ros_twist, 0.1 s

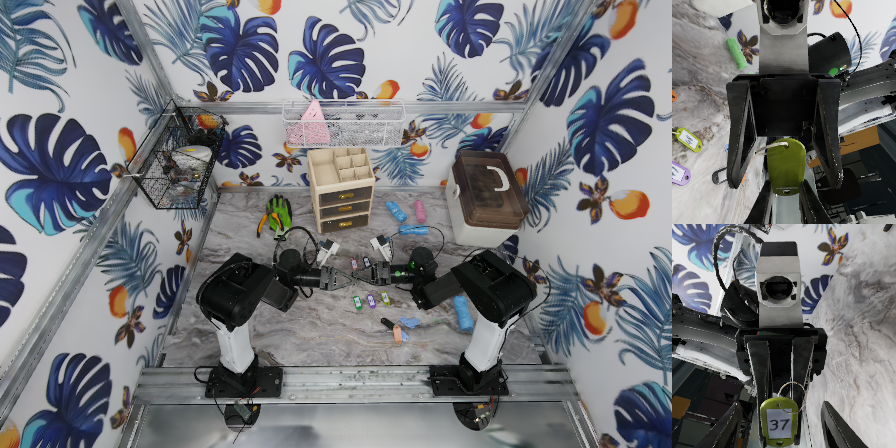R 254 -4 163, 0 100 0, 42 0 -91, 56. L 238 11 156, -8 -100 -3, -42 0 91, 20. Camera -131 62 892, 62 -1 -79, -1 -100 0

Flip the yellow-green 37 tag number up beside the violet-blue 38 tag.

right_twist: {linear: {x: -0.009, y: 0.010, z: -0.002}, angular: {x: 0.00, y: 0.00, z: 0.00}}
right_gripper: {position: 0.052}
left_twist: {linear: {x: 0.000, y: 0.000, z: 0.000}, angular: {x: 0.00, y: 0.00, z: 0.00}}
left_gripper: {position: 0.014}
